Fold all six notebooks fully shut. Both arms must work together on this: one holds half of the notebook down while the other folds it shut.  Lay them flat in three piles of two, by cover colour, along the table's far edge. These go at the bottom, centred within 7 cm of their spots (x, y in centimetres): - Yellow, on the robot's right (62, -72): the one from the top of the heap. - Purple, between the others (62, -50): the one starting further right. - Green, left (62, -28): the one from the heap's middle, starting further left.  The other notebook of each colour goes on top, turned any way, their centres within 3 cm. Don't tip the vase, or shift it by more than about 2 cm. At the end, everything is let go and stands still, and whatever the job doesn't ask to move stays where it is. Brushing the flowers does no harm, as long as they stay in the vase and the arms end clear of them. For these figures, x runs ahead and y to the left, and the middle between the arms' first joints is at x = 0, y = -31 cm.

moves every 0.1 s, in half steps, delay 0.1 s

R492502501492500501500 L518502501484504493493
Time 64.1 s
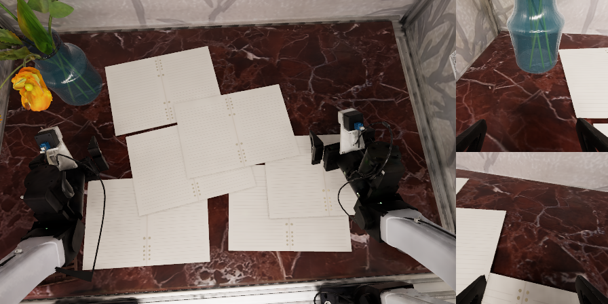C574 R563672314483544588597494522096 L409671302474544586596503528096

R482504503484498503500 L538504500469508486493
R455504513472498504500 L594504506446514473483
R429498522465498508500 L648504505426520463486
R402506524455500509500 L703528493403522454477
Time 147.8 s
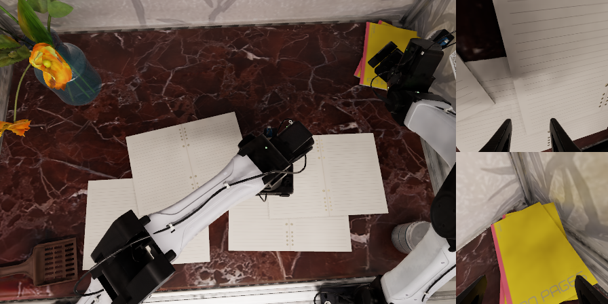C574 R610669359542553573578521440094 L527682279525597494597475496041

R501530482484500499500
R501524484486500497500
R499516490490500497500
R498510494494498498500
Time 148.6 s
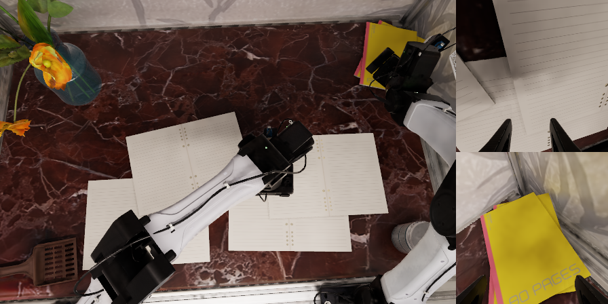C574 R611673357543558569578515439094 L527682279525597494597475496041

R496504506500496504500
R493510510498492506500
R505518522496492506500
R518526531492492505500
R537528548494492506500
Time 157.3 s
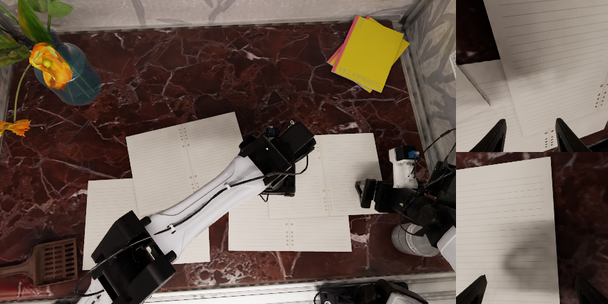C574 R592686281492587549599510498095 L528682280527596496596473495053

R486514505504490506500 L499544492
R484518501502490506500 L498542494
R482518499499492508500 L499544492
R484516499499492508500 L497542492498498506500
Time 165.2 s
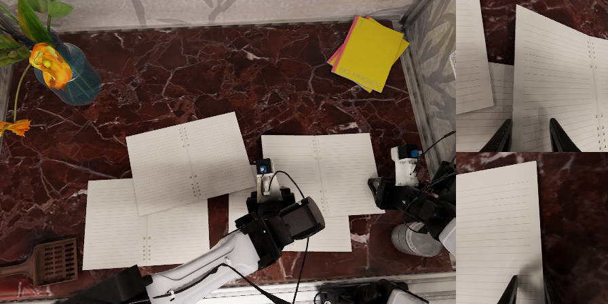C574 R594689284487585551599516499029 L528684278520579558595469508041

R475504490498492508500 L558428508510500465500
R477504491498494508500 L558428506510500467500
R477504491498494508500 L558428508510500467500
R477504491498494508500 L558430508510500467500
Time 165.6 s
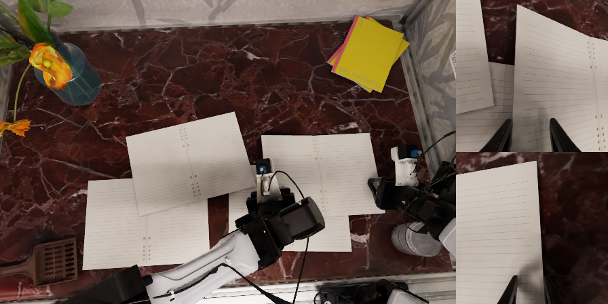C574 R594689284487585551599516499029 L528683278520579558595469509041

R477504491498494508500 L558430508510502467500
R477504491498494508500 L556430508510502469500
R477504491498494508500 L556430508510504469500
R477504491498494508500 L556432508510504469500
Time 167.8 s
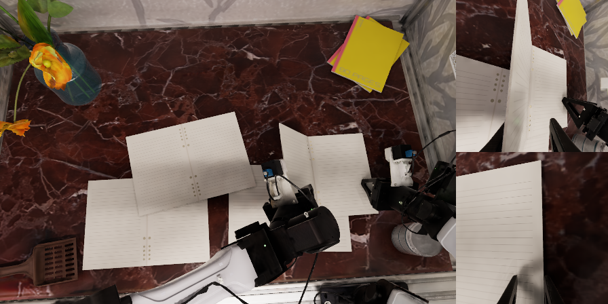C574 R590688284479584551598522504029 L542667276545565561575435513040

R508506495498504494500 L484476525495500478500
R508506495498504494500 L485472523495508478500
R508506495498504494500 L491466519500514476500
R508506495498504494506 L491470513500522476495
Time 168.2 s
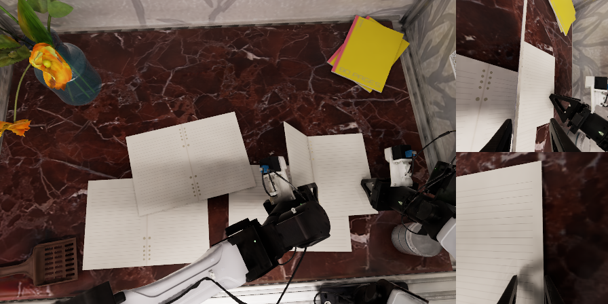C574 R590688284479584551598522504029 L544666277557560556566426512040

R508506495498504494506 L491476509502526476495
R510506495497504492512 L484492507501528486486
R514506495497504490509 L476504506501528492488
R516506497497506488515 L468516506496528504479
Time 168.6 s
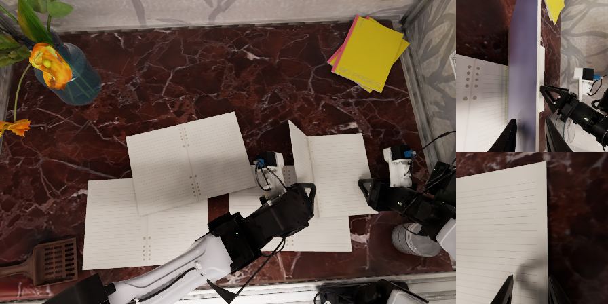C574 R588688284477583551597524505042 L544667276570555546559419507025

R520506497497506486511 L460526505493526514485
R522506497497506484514 L463518510493520516482
R522506495495508484509 L475502508493516510488
R520484493495508486511 L490498507498508504500
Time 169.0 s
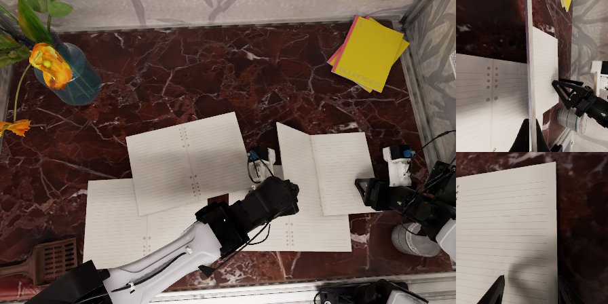C574 R588688284478583551597522506060 L538673277570562536564424507002

R520460493495508486507 L500502504502502502500
R522462495497508486500 L500502506
R524464507501508488500 L497500512
R521468519507506490500 L497496520506496500498
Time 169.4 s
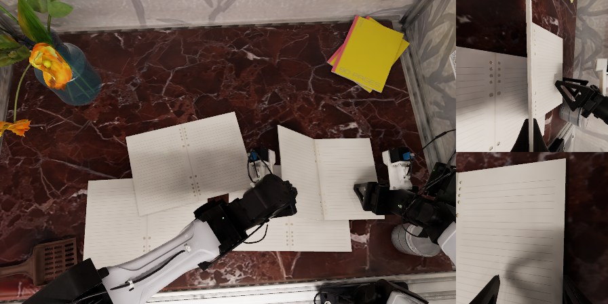C574 R588687280481587546598520503067 L539673275571563533565424506002

R521470523511504491500 L495496522506494500498
R518470527513504491500 L495496522506494500498
R520468529513504491500 L495496522506494500498
R518472527513502491500 L495496520506494500498
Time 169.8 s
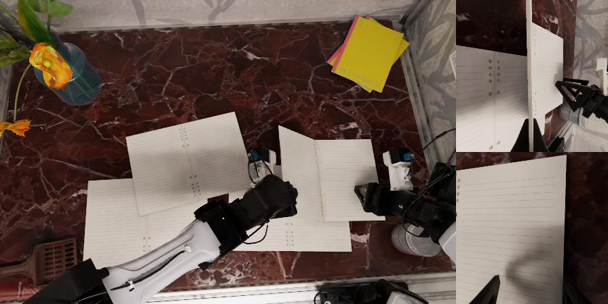C574 R588686279481587545598520502067 L539673275571563533565424506002

R518476527513502491500 L495496518506496500498
R517482523510502493500 L495496514
R515488519508502493500 L495498512
R513492517508502495500 L493500510
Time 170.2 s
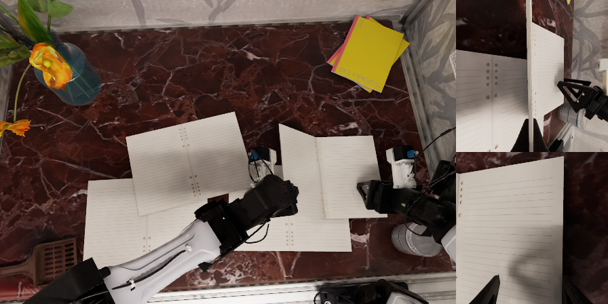C574 R589684281482587547598519502067 L539673276571561535564423505002

R511494513506502494500 L496500506
R509496511504502494500 L496502502
R506498506 L496504500
R504498504 L496506498
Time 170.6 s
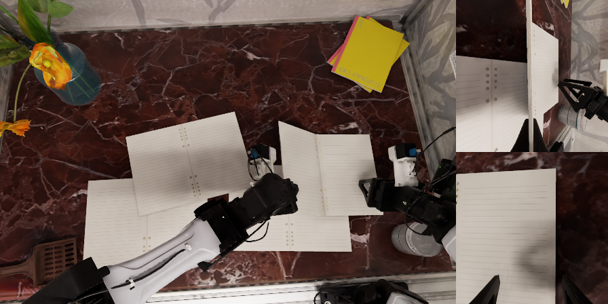C574 R590683282485586549599516502067 L539672277571561536564423504002

L496506498
L496506498
L496504498
L496504498
L498504498
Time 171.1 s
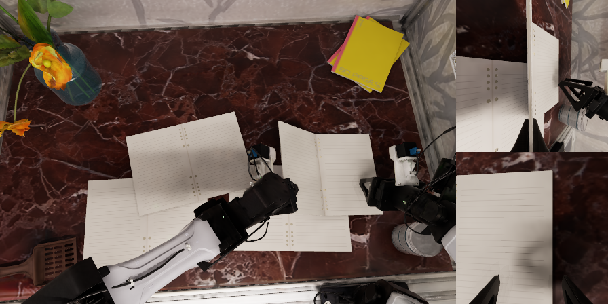C574 R591683283485586549599516502067 L539672277570561536564424504002

hold
hold
hold
hold
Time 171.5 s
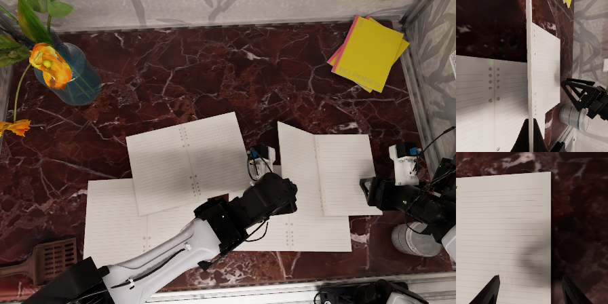C574 R591683283485586549599516502067 L539673277570562536565424504002

R497482492510478495500 L484484497492502499498
R495462488519456489500 L468468494486502499498
R483450479530440476500 L446458497478502499498
R470448472534432468500 L430446496476500496498
R452458459535430452495 L412446496472498494498
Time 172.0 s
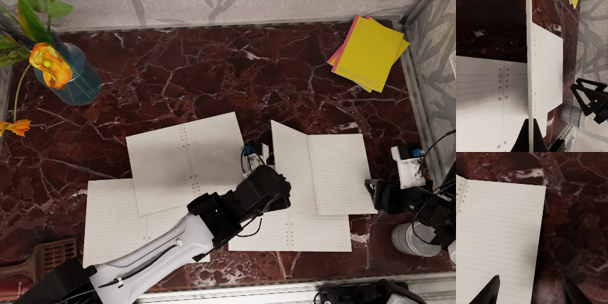C574 R591674283485579559597501523067 L532670280568565532566426510002

R443474444534434440495 L400452494468498494498
R440484440535444424494 L386466495466498494498
R451484449540458410500 L380476494466498496498
R436470470554466409500 L384480499468498494498
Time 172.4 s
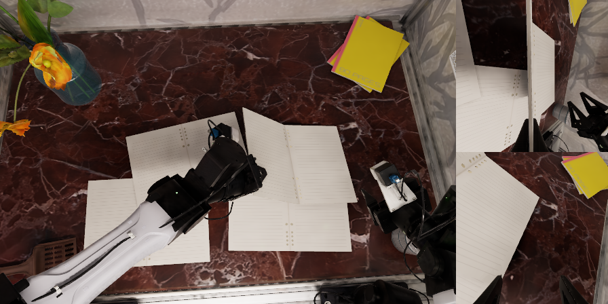C574 R580664277489564576578458547060 L515662285569566530562425523002

R423458487564472410500 L392478499472498492498
R406464500565472416495 L410486500476498493498
R405466510571478420495 L424492501480498493498
R417478521568482434495 L452514499486498497498
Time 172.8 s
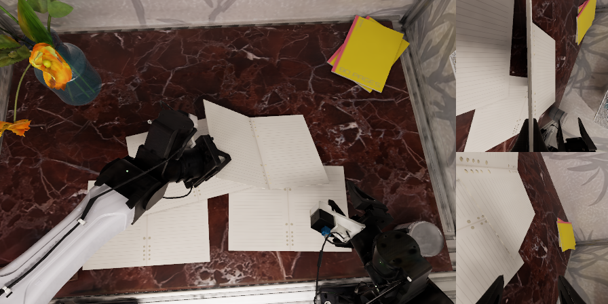C574 R555659272477541588533418547056 L498660291568568528558427536002

R418488529564480444500 L472530498490496499498
R456524535539488452500 L493526492492500499498
R480556535519492459500 L499524486494502500498
R498534526511498477500 L499520486494502498498
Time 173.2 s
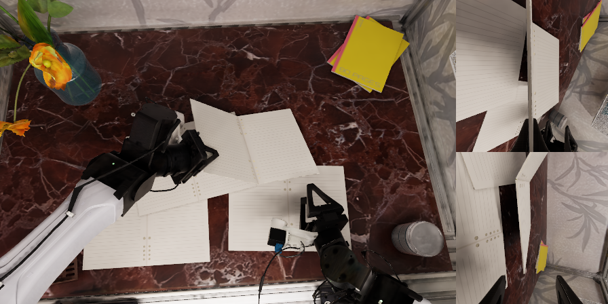C574 R544667275477535591497407536054 L494661293567569528558429539002

R503508516512500493500 L499516486494502498498
R499480510514500505500 L499514486494502498498
R501484508510500505500 L501514486494502498498
R506498502 L501512488
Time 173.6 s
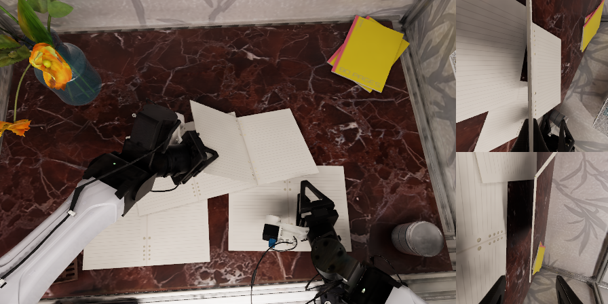C574 R544668277478533592494406533054 L494663292566569528558429540002

R508502501 L501506490
R508506499 L501504490
R508508501 L503504490
R504504500 L503504490
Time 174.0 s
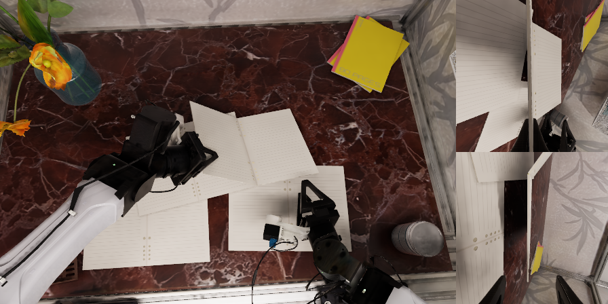C574 R544668277478532592493405532054 L494663292567569528557428540002

L503504490
L503504490
L501504490
L501504492
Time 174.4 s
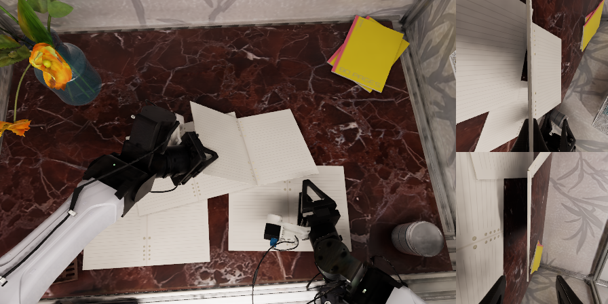C574 R545668277479532592494405531054 L494663292568568527557428540002

L498504496
L498504498
hold
L496502500
L496502500
L496502500
L496502500
L496502500
L496502500
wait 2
R483480521509498509500
R465460544519494519500
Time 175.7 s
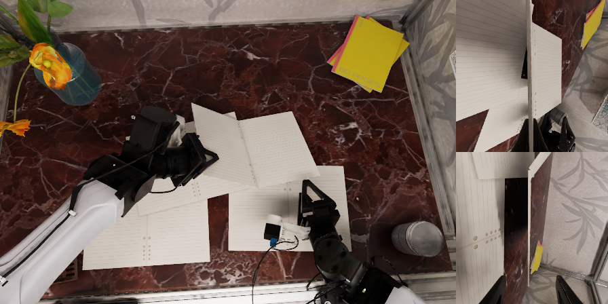C574 R545668278479532592494405531054 L494663291568568526557428540002

R464470560517494517489
R466476566515494513489
R470476558513494513476
R475482549509494509481
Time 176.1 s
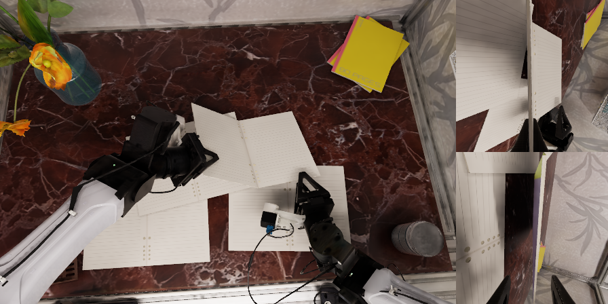C574 R544673285481533592493406532035 L494663291568568526557428540002

R482484531508496506474
R487488519506496504483
R487488511504496504484 L504494502502500498498
R492490507504498502493 L510488505502500494498
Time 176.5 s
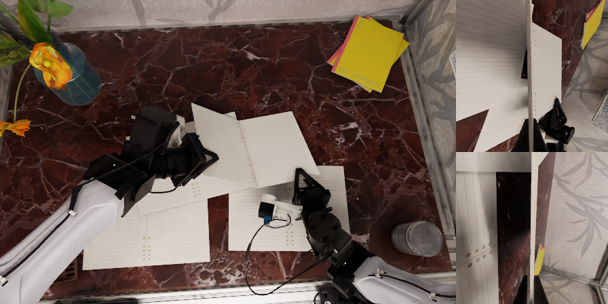C574 R543673288481532593494405532002 L494663291568568526557428540002

R492492505 L514484503501496490514
R492494505 L518482501497494488512
R490494505 L521478509496486498527
R490492505 L529468524502482506518
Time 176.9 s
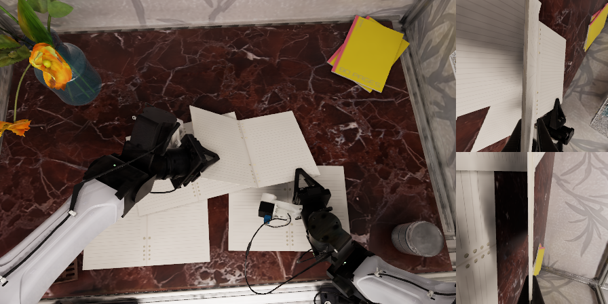C574 R543673289481532593494405531002 L494664290567571524555432548021

R490492503 L551442547514480507528
R490492503 L570422571522478503519
R490492503 L589422580528478500526
R492492503 L599428578528478498517
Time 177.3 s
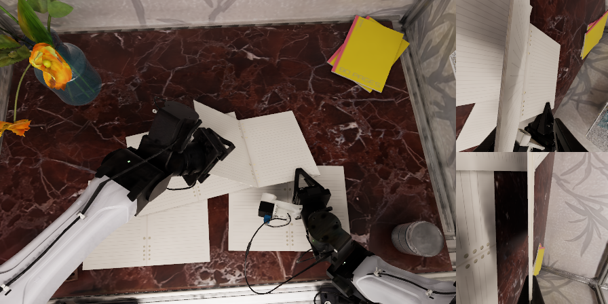C574 R543673289481532593494405531002 L503656294560573532555433550057

R494492504 L608438573530480494515
R494494504 L614442571535480490507
R496494504 L614458561535482488500
R496494502 L617468555535482486500
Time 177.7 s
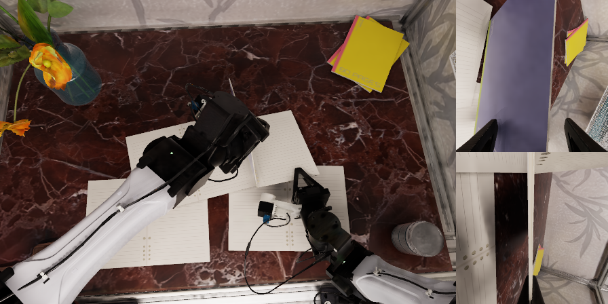C574 R543673289481532593493405531002 L519651301556571543553430548072

R498494502 L609480545533484484500
R498494502 L602488536531486484500
R500494502 L579504521523492489500
R500496502 L564518508514498495500
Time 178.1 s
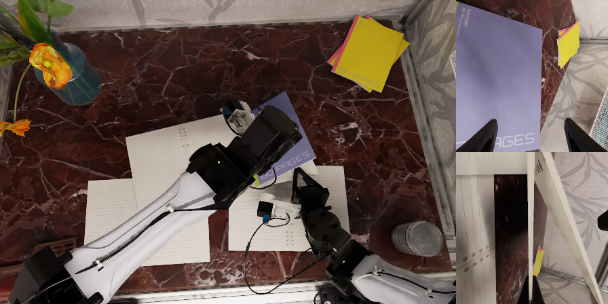C574 R542673289480532593493405531002 L533656301553569550552427545072

R500494502 L531460518512502493500
R500496502 L504402530515504489500
R500496500502500500499 L488378531517508483500
R502496500 L477382523519510479500
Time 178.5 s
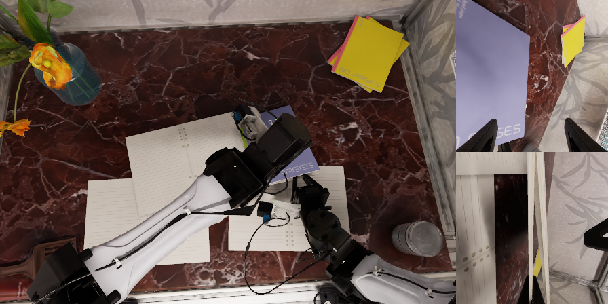C574 R542673289480532593493405531002 L534654301551570550553429546072

R502470506508500501499 L454400505519514481500
R501444514514500501499 L442418492519518483500
R498420532522498505499 L417454477512524497500
R497412546526496508499 L400478472508530504500
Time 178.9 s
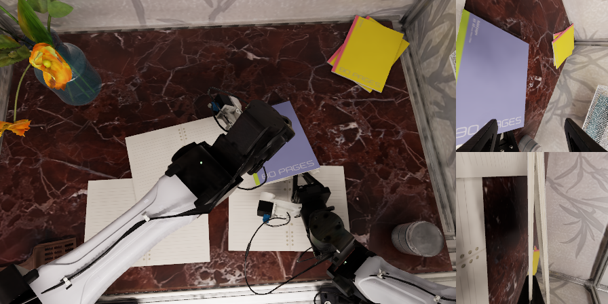C574 R541665291478524595496403524002 L521646299554569549553427545072

R502438564520498501499 L380500462505538514494
R503456576516498499499 L369516454503544520494
R508466597514500499499 L361530449502550524491
R511470609512500499499 L357540449502556526494
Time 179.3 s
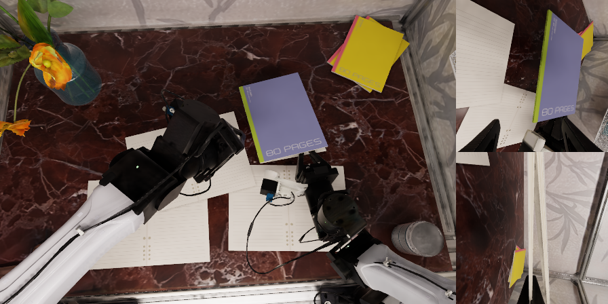C574 R544658304481517597498401517002 L495651292550578538566438542064

R517478617512502499499 L355554453500558528491
R518486623510504501499 L356564457498560528494
R519506619504504498499 L366580464492560528491
R521518616500504498499 L374588470490558527494
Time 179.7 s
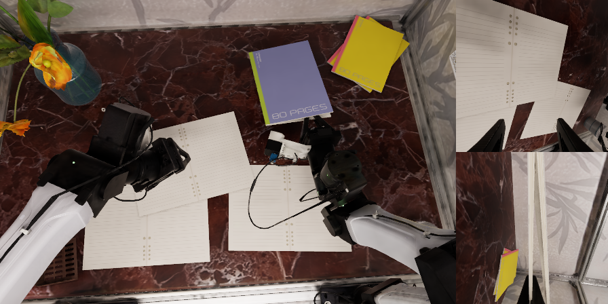C574 R548657325486513598499401513002 L467662285540589521582455534053

R520534599494504498499 L391588481490554527492
R518548589490506497499 L401590488490550527495
R516558567486506497499 L422578499495542522493
R515566553482506499499 L437568512499534516500
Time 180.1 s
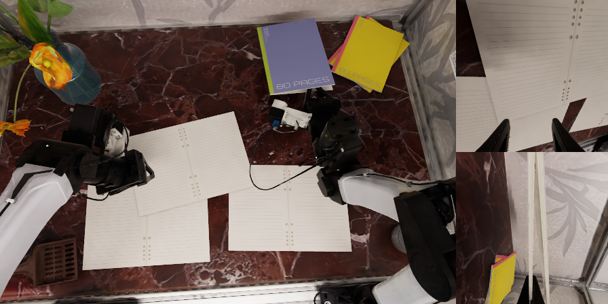C574 R551661341491513599500401513002 L449674281530595504593470522043

R512562531484504499499 L463558520501522508500
R511556517486502497499 L480552525504512504500
R506542504488502499499 L492536526508506501500
R504528500492500499499 L498522526510506499500
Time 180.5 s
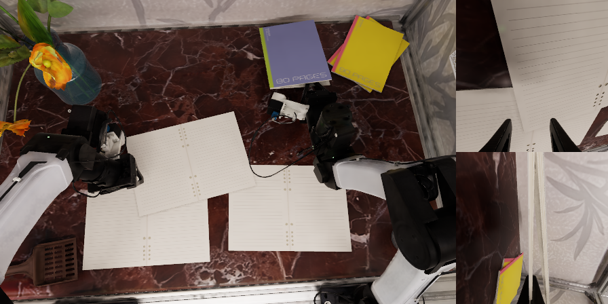C574 R552668345493519598499402518002 L444681280526597497595475518041

R504518500 L498512526512506499500
R504514502 L500510526512506499500
R504514502 L500510526512504497500
R504514502 L500510526510504497500
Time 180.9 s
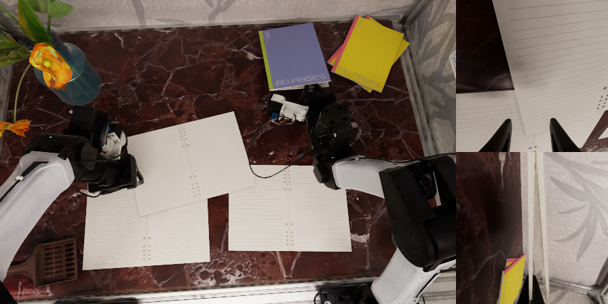C574 R552669345492519598499402519002 L444682281525597498595476518041

R504512500 L501510522510504497500
R502510498 L501508516506504496500
R502508498 L503502510504502498500
R500506498 L504500506
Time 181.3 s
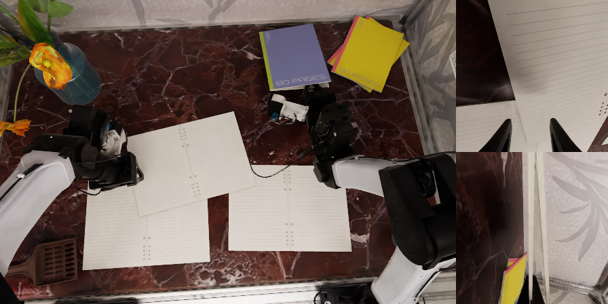C574 R553670345492520598498402520002 L443683284525597501596475515041

R500504500 L504498502
L504498500
L504498500
L504498500
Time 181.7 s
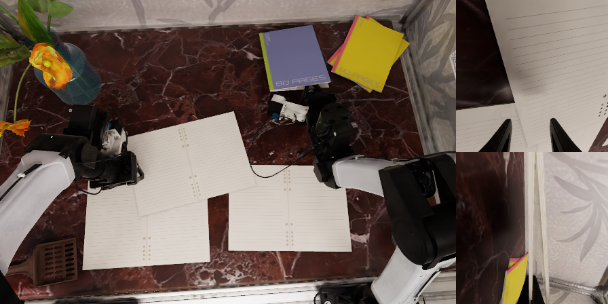C574 R553670345492521597499402521002 L443683284526597501595474515041

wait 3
R496508500504498500499
R490516499506496502499
R492524499506498502499
R494522500508498502499
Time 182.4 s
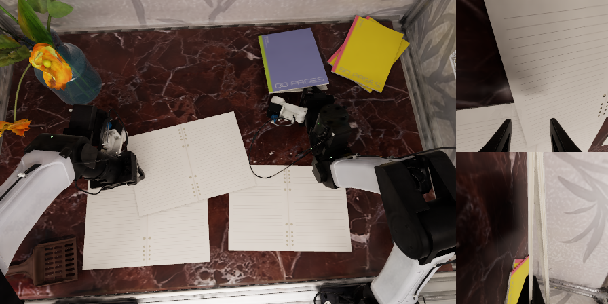C574 R552675345492523597498403522002 L444683284526597501595474515041

R496528496504498500499
R497538490500500500499
R499548484478500499514
R502562476456500497506
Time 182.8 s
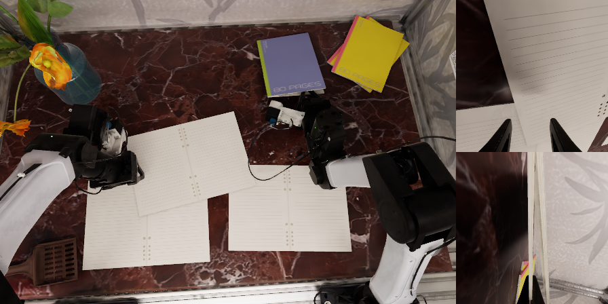C574 R552679345492521597499402521004 L444683284526597501595474515041

R504568470442500494505
R504552468444500494500
R504532464446500495511
R505530456444500494510
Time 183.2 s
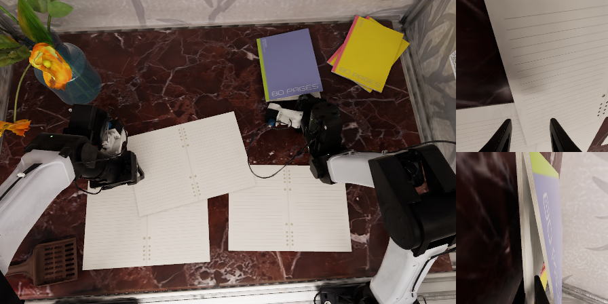C574 R552685344493542590498409542013 L444683284526597501595474515041

R504522440448498495512
R502504432456498495507
R505488414464502500510
R506480402468508502506
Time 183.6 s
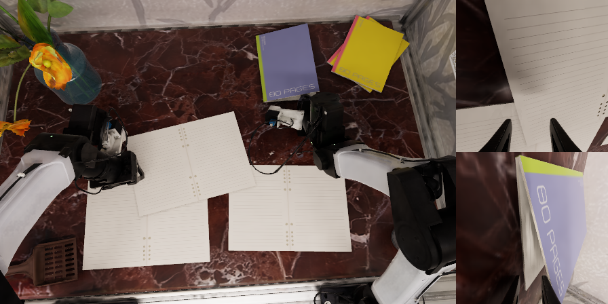C574 R553685339494558581498419558027 L444683284526597501595474515041

R492472405471524520509
R471474412472538536506
R448484411466554558514
R438488404461566572511
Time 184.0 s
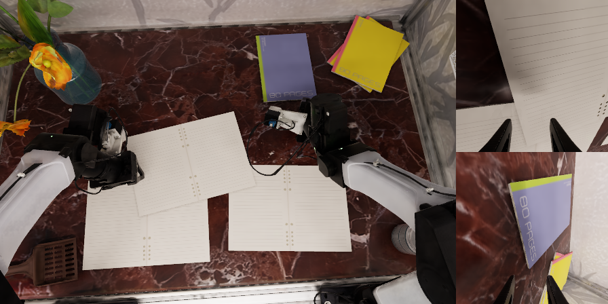C574 R547677329492563577520425563040 L444683284526597501595474515041

R418486401457574583519
R406486398454582587514
R394504397448586591521
R392522395442590591515
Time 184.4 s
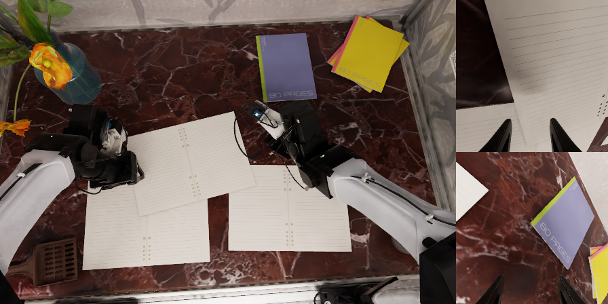C574 R528673317485571569568457559065 L444683284526597501595474515041

R398532401443586583519 L498502494
R399536412443580577512 L497502488
R416548431452562559513 L497512482
R431550446463546546508 L498522476500498500500
